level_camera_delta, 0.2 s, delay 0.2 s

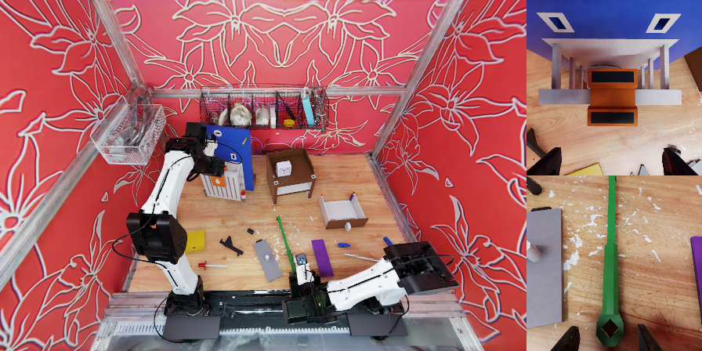R 116 819 244, -19 65 73, 97 2 24, 46. L -204 604 558, 9 88 46, 98 0 -19, 78. Camera 862, -1 75 66, 100 1 0

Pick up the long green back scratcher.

R502499501500500499499 L500500501500500500501
